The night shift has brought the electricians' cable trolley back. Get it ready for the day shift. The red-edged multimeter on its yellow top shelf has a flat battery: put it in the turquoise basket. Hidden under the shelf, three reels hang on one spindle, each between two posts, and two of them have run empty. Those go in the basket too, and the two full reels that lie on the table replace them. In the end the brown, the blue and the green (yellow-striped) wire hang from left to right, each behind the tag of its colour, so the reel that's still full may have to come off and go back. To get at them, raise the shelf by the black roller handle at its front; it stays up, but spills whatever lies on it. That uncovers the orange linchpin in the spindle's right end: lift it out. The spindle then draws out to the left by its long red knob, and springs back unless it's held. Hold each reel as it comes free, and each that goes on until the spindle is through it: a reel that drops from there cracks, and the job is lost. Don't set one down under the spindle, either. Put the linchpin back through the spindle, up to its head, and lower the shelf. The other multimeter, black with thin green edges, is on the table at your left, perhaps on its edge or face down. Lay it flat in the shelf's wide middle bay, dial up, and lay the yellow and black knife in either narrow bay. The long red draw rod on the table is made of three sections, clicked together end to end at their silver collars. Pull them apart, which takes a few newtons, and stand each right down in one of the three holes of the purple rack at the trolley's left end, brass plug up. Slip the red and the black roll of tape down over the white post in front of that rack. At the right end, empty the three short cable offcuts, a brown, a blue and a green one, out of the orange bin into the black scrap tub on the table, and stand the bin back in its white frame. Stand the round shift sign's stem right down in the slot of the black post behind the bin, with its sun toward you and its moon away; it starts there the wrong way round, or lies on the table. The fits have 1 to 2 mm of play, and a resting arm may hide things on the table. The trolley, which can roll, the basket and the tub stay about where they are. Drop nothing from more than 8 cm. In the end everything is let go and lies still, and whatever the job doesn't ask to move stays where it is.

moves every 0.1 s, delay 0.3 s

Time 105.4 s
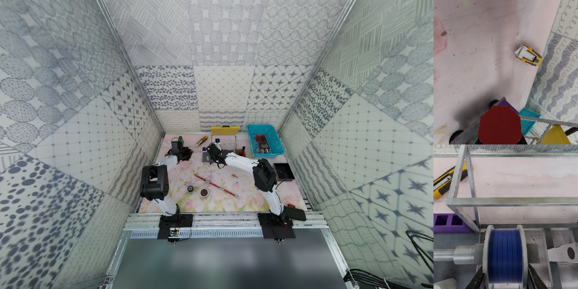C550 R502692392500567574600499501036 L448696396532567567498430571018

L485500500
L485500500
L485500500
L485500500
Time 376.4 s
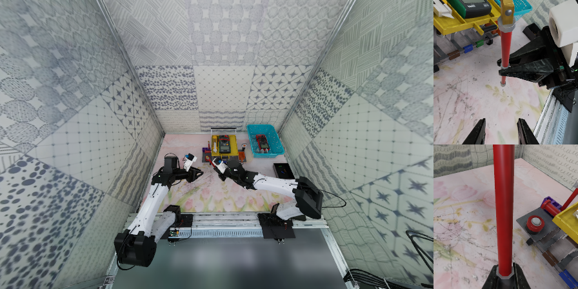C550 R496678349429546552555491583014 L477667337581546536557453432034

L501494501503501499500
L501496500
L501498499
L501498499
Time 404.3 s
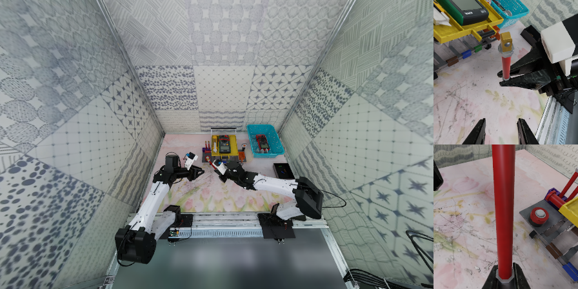C550 R497681347430551550554492584014 L478667338583544535554453430034

L529499516501498496500
L525497522501497497500
L518495525501495498500
L514495523502495499500
L513492520503496499500
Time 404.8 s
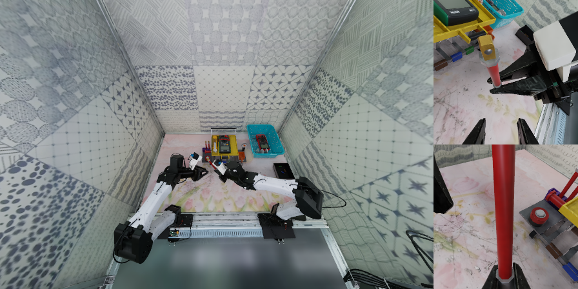C550 R497681347430551550554492584014 L486669340585542532551451429034

L509491516503497499500
L507490515503497499500
L507489514503498499500
L508489513503499499500
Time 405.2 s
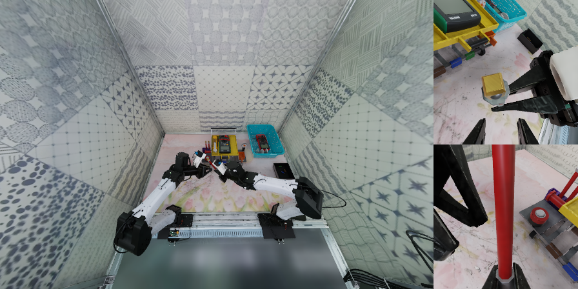C550 R497681347430551550554492584014 L490670344584542533552450431034

L508490513503499499500
L508490512503499499500
L508490512503499499500
L506490511503499500500
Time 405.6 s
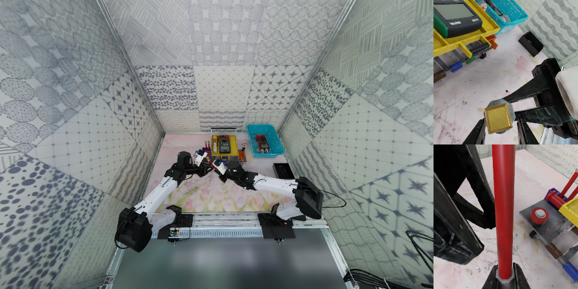C550 R497681347430551550554492584014 L492670346584542534553450431034

L504490509503499500500
L503490508503499500500
L502492507
L502492506502499499467
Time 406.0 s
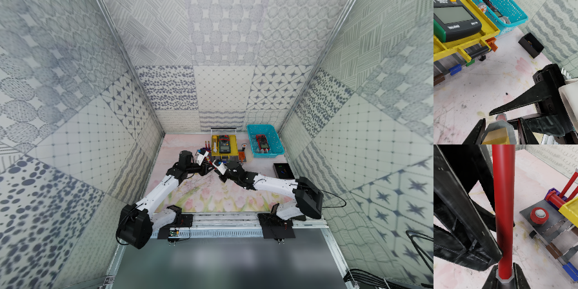C550 R497681347430551550554492584014 L494669347584542534553450431034

L502492506502499499467
L502493505502499499487
L502493504502500499491
L501493503502500499491
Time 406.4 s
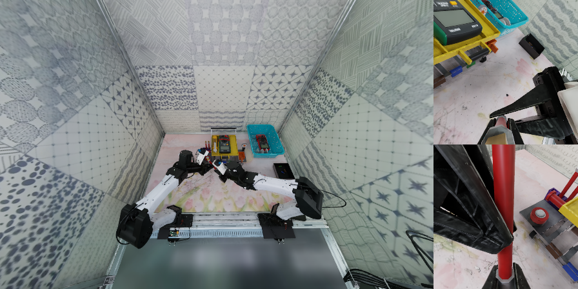C550 R497681347430551550554492584014 L494669348584542535553451431010

L501493503502500499491
L500494502
L500494502
L501494501
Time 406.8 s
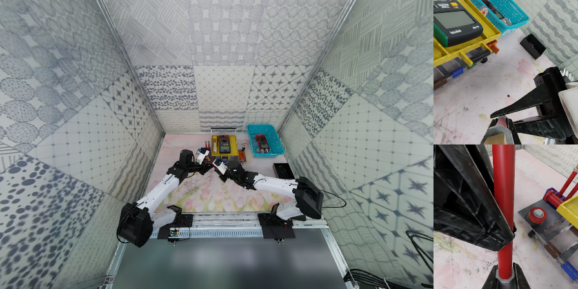C550 R497681348430550551555492583014 L494669348584542535554451431010

L501495501
L501495501
L500495501
L501495501
R500501499 L501496500
R501501499 L501496500
R501501499 L501496500
R501501498 L501496500
R501502498 L501496500
R501502499 L500496500
R501502499 L500497500
R501502498 L501497500
R500502499 L501497500
R500502499 L501497500
R500502499 L500497500
R500502498 L501497500
R500502499 L501497500
R500502499 L501497500
R500502499500500499527 L500497500
R500502499500500499527 L500498500
R500501499500500499521
R498495503 L498516496496500504491
R497494502502500503500 L497523497494499505491
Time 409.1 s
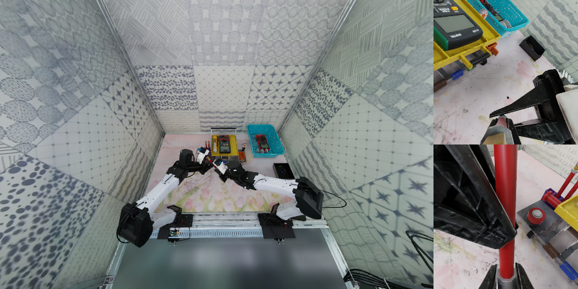C550 R498682347431552551555491583039 L495663350585537537551452429010

R497493503502500503500 L496523497494499505491
R503489498502500503500 L496523497494498505491
R508485494502500503500 L496522497494499505491
R515481490502500503500 L497518498495499504491
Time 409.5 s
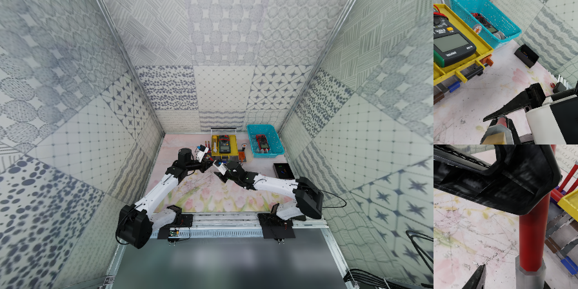C550 R498682347432553551555491583040 L495662350586535537550453427010

R518478487502500503500 L498511499497499503491
R519480486 L489503510501500503491
R520486486 L479497521504500503491
R515494490 L466491540508501504491
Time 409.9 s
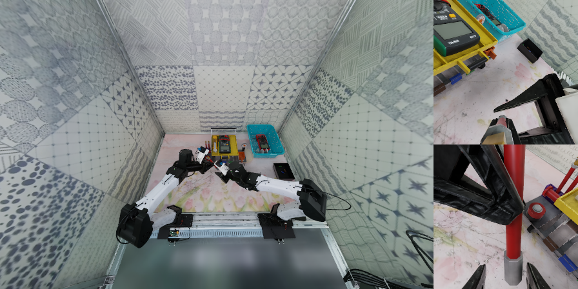C550 R501678345431550551555491583040 L494667349584540536553452430010

R510499494 L462483550513503504491
R505502497 L465483557515506504491
R504502498 L470489558515508504491
R503500499 L478497561514509504491
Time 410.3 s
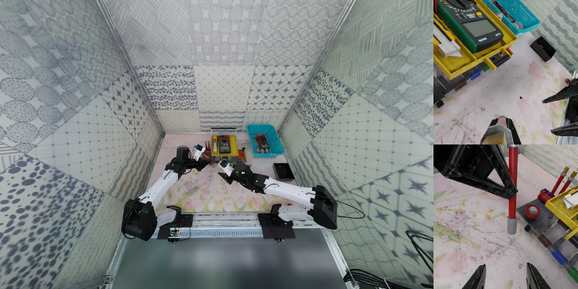C550 R505674342430549552555491583040 L484668361580544541559457432010

R503500499 L483501563513509503491
R503499500 L488503565513508503491
R502498500 L490504567513507502491
R501497501 L492506557511505501491
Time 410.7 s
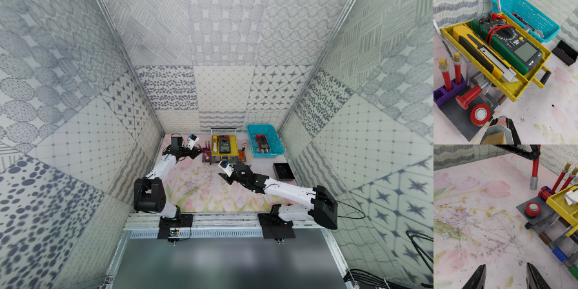C550 R505675341430550551555491583040 L474670380578545544560468427010

R501498501 L492508547509504500491
L494511527507504499491
L495513515506504498491
L497505506505503498491
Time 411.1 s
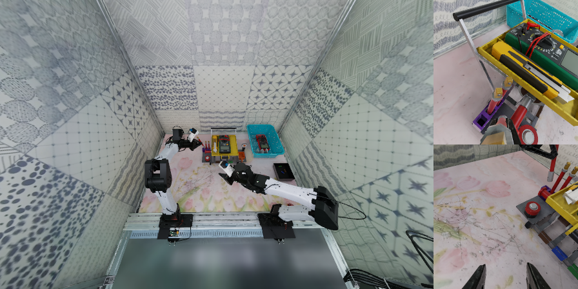C550 R506675341430550551555491583040 L470676401577545544558477422010

L500499504505503497491
L501496502504503497491
L501497501502503497491
L501498500501502497491
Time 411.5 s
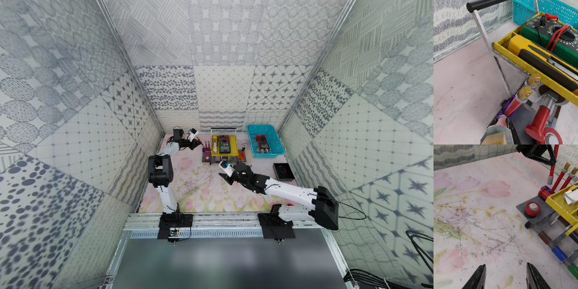C550 R506675341430550551555491583040 L468681406577545545558481421010

L501498500501502496491
L501498500501502497491
hold
hold
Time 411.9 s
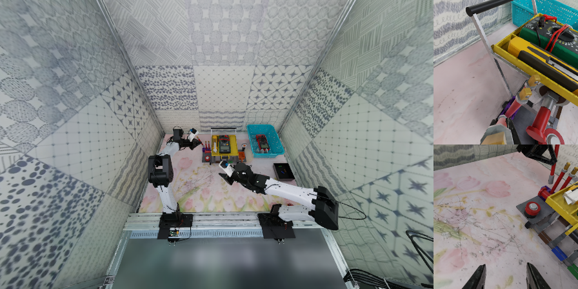C550 R506675341430550551555491583040 L468680406578543545557482420010

hold
hold
hold
hold
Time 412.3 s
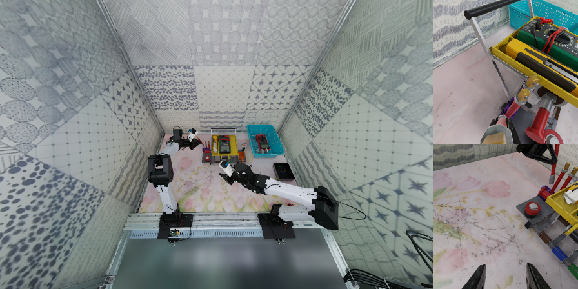C550 R506675341430550551555491583040 L469680406580541544555481419010

L499503500
L498506499
L497509498499499500491
L497511498
L498507499
L500503500
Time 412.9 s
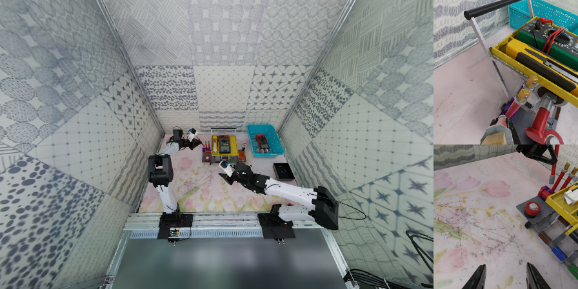C550 R506675341430550551555491583040 L468681406579541544555481419010

hold
L500504500499500501491
L500507499
L500509499
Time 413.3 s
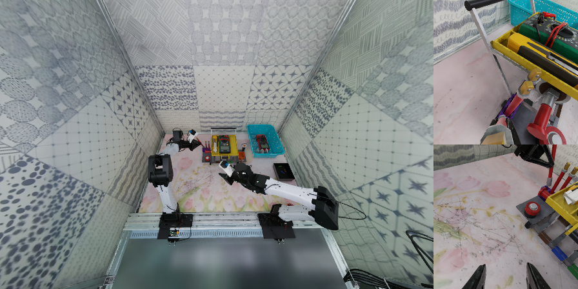C550 R506675341430550551555491583040 L468683406579542545556481419010

L500510499
L499508499
L499506500
L499503500
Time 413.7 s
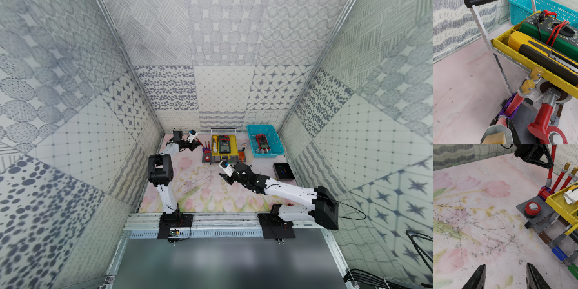C550 R506675341430550551555491583040 L468684406579542544555480419010

L500502500
L500502500
L500502500
L500502500
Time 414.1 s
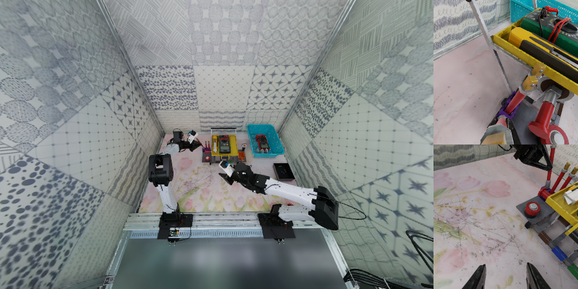C550 R506675341430550551555491583040 L468685406579542544555480419010

L500502500
L500502500
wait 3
L497502501
L494503502500499501491
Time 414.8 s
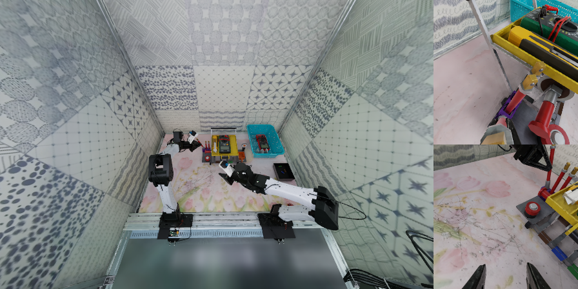C550 R506675341430550551555491583040 L468685406579542544555480419010

L492504502500498502491
L490504502499498502491
L492504501499498502491
L492506501499498502492
L495506501498498505492
L498506500498498507491
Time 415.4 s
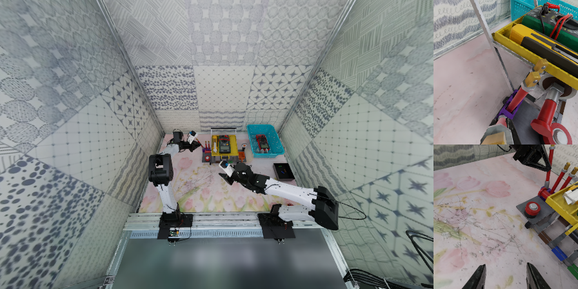C550 R506675341430550551555491583040 L467686406579542544555481419010

L499506500497498508491
L500505500497497511491
L501504500497497513492
L500504500497497511491
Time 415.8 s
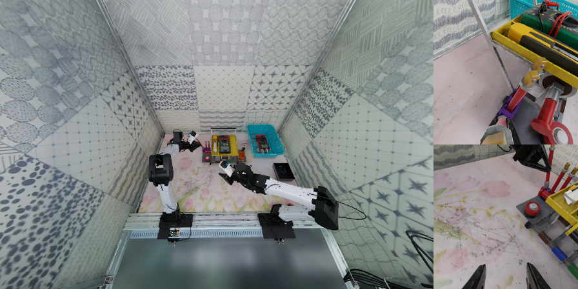C550 R506675341430550551555491583040 L468687406579544544555483418010

L497504500497497509491
L497504500498497507492
L496503500498497506492
L496503500497497505492
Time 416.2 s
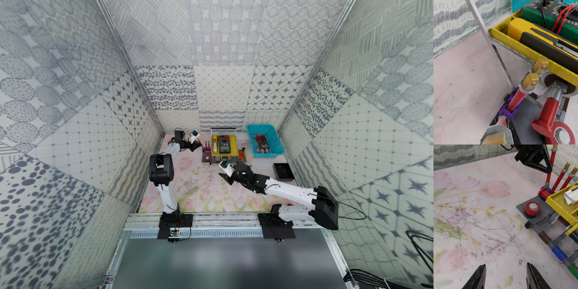C550 R506675341430550551555491583040 L468687406576549543556486418010

L496503500497497505492
L496504499498497505491
L496503499498497504491
L496503499498498503491
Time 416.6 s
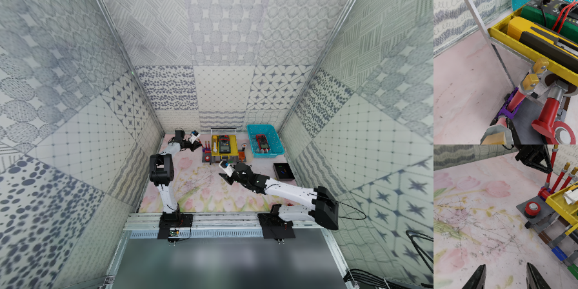C550 R506675341430550551555491583040 L469687406575551543556486418010

L497503499
L497503499
L496503499
L496503499
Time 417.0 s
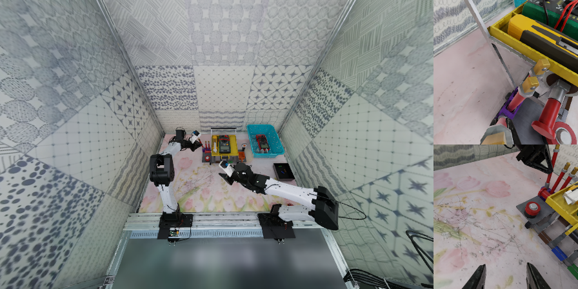C550 R506675341430550551555491583040 L469687406573553543557488419010

L498502499499499502492
L499502499499499505492
L500502499499499509491
L501503499499499512491
L503503499500499513491
L504503499500500513491
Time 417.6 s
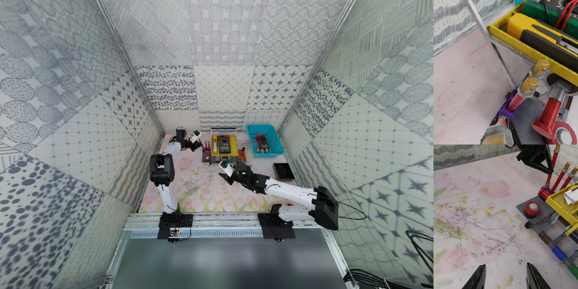C550 R506675341430550551555491583040 L470687406571555543557489419010

L504503499500500511491
L504502499500500509491
L502505500500500505492
L501506500
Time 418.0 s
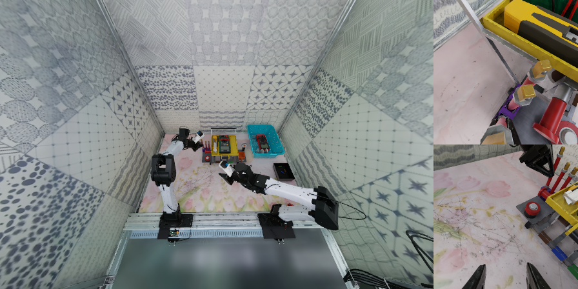C550 R506675341430550551555491583040 L471688406564564543558496419010

L501507500501501499492
L501508500
L501508500
L501506500
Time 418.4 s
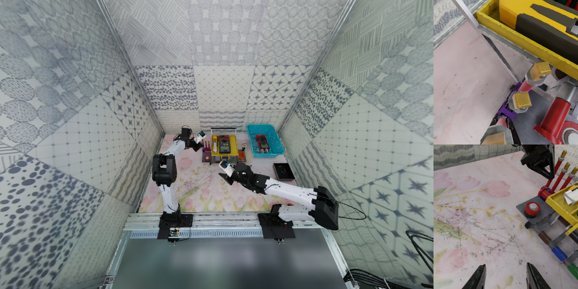C550 R506675341430550551555491583040 L472690406559568544559501419010

L501505500
L501505500
L501505500
L501505500
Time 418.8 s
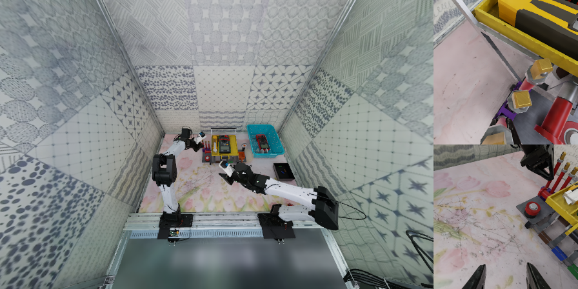C550 R506674341430550551555491583040 L472690406559567544558501419010

L501504500
L501503500
L501503500
L501502500
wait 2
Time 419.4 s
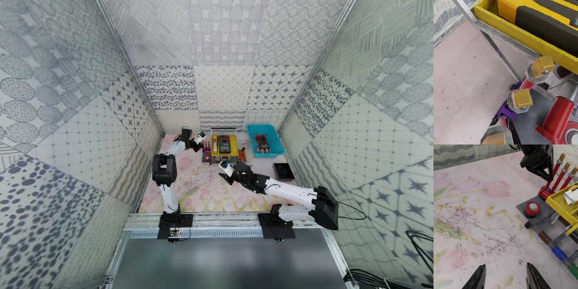C550 R506674341430550551555491583040 L472692406559567544558501419010

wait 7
L501501500
L502504501
L502504501500500500514
L502503501500500500514
L502501501500500500512
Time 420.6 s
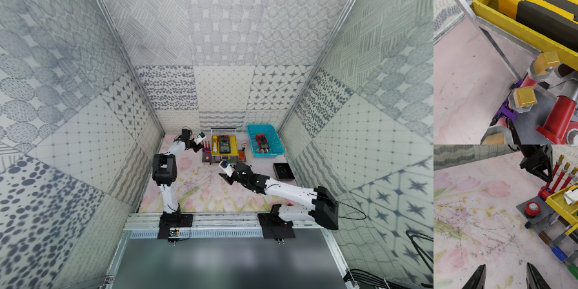C550 R506674341430550551555491583040 L472692406560567543558501419010

L506497501
L509495501502502499500
L509494502502502498500
L501488498503501498500
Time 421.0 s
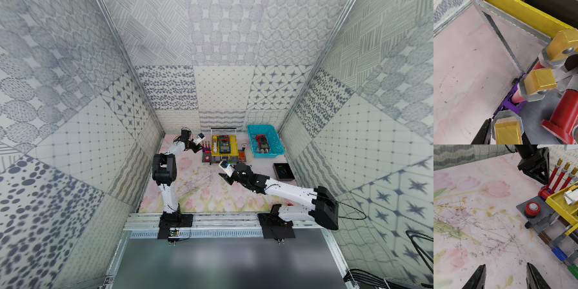C550 R506674341430550551555491583040 L470695405558569543560499420023

L492482495503501499500
L487475490
L484466487503501499500
L482456484504502498538
L484451482505503498538
L481441478505503498519
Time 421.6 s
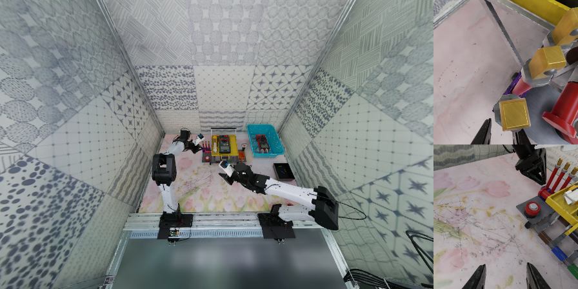C550 R506674341430550551555491583040 L466694404557571542561498421023

L477432475504504498500
L478427476505504498500
L481428476505504498500
L495452480503505498500
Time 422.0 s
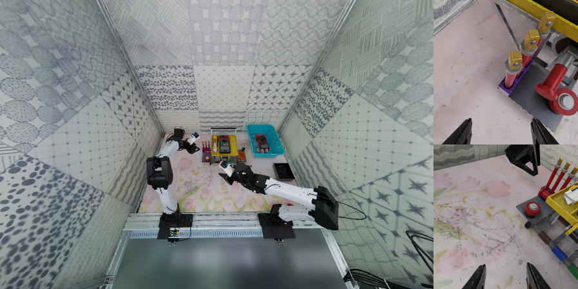C550 R506674341430550551555491583040 L458684399557571542562498421060

L506473485502505498500
L512488491501504498500
L513491495502504498500
L513492497503503498500
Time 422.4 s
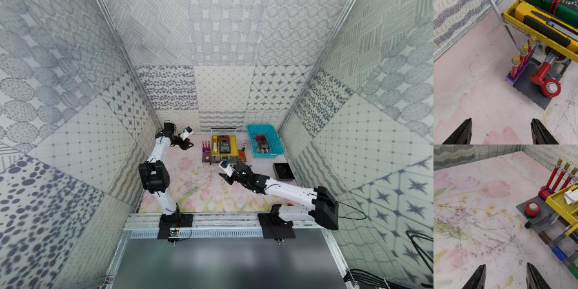C550 R506674341430550551555491583040 L452670396557569544561500421060

L514494499503503498500
L513494500503503498500
L510490501504502498500
L508490501503501498500
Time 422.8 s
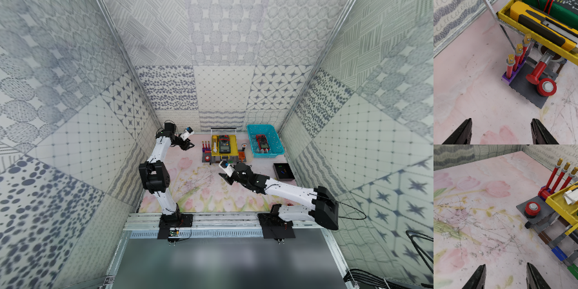C550 R506674341430550551555491583040 L454671395558570542560499420060

L506490500503501498500
L506490500503501498500
L506490500503502498500
L506490500503502498500
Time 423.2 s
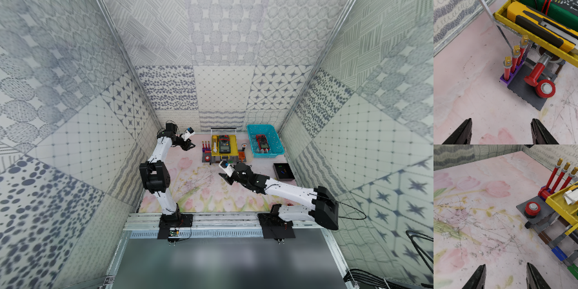C550 R506674341430550551555491583040 L455671395558570543560499420060

L506491499503502498500
L505491499503501498500
L503492499
L502493499
L501494499
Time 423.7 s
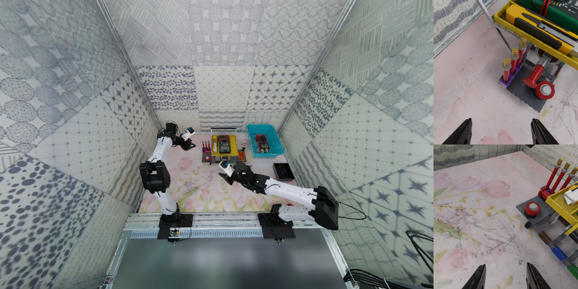C550 R506674341430550551555491583040 L456671396559568543559499419060

L500496499
hold
hold
hold
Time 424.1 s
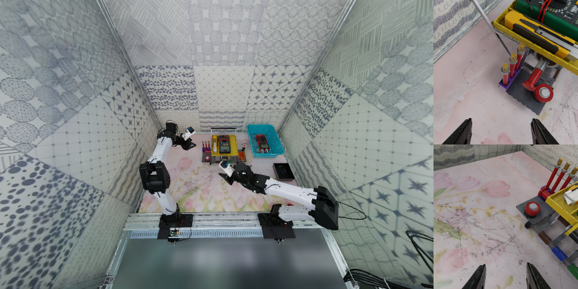C550 R506674341430550551555491583040 L457669395560567544559500419060

hold
hold
hold
hold
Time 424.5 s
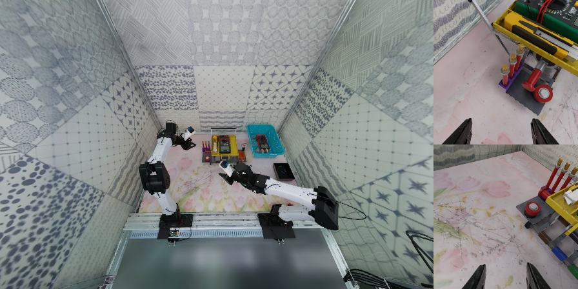C550 R506674341430550551555491583040 L457669395560567544559500419060

hold
hold
hold
hold
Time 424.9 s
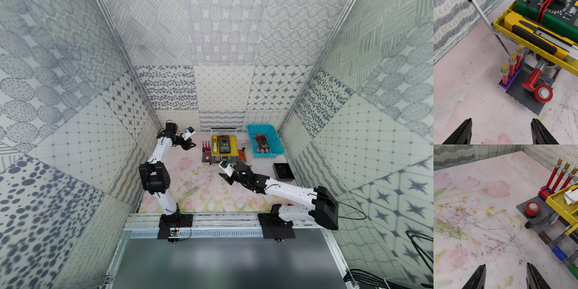C550 R506674341430550551555491583040 L457669395560567544559500419060

hold
hold
hold
hold
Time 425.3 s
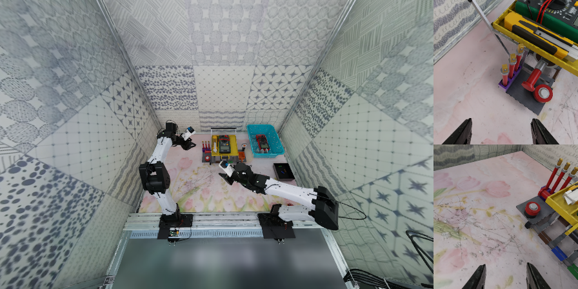C550 R506674341430550551555491583040 L457669395560567544559500419060

done
